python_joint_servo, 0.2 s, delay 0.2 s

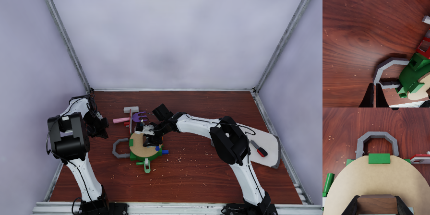R joints 45 128 96 -25 -33 -40, 311 148 74, -8 71 -70, 99 10 0, 46. L joints 15 111 84 -69 15 -5, 335 352 77, -4 -26 -97, 36 -90 22, 5. Camera -155 47 862, 66 2 -75, 1 -100 -2
right.servo_j([0.785, 2.239, 1.671, -0.430, -0.579, -0.705])
right.gripper.move(0.046)
left.servo_j([0.265, 1.942, 1.460, -1.198, 0.261, -0.096])
left.gripper.move(0.005)

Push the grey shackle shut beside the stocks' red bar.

right.servo_j([0.762, 2.274, 1.749, -0.497, -0.562, -0.716])
right.gripper.move(0.000)
left.gripper.move(0.004)
